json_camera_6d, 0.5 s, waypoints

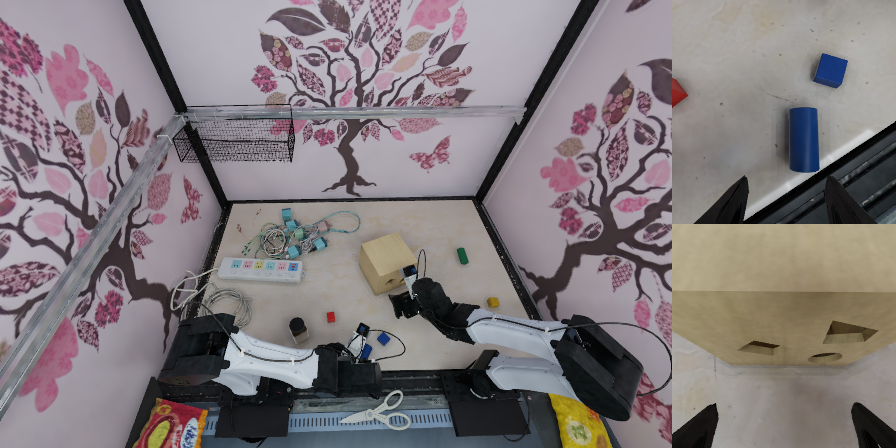R 218 221 873, -28 -10 95, 92 -30 24, 94. L 50 372 755, 30 18 94, 86 38 -35, 53. Camera 884, -1 -65 -76
{"right": {"position": [0.218, 0.221, 0.873], "rotation": [-0.261, -0.949, -0.176, 0.923, -0.299, 0.242], "gripper": 0.094}, "left": {"position": [0.050, 0.372, 0.755], "rotation": [0.414, -0.909, 0.036, 0.858, 0.377, -0.348], "gripper": 0.053}}

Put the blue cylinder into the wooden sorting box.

{"right": {"position": [0.218, 0.221, 0.873], "rotation": [-0.260, -0.949, -0.176, 0.924, -0.298, 0.242], "gripper": 0.094}, "left": {"position": [0.064, 0.381, 0.759], "rotation": [0.403, -0.915, -0.006, 0.863, 0.382, -0.330], "gripper": 0.052}}
